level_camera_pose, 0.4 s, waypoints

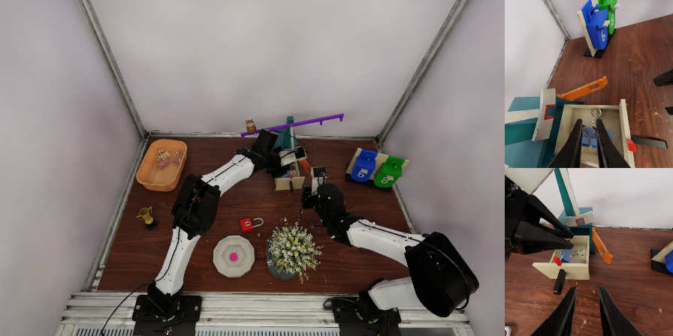R 219 761 518, -13 43 89, 99 2 13, 29. L 163 753 608, 75 58 31, 14 32 -94, 18. Camera 894, 2 79 62, 100 -2 0
R555690380487543589599502513029 L541688402575558531514532406018

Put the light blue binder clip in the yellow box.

R555690380487544589599502513030 L540684402577555533515535407013
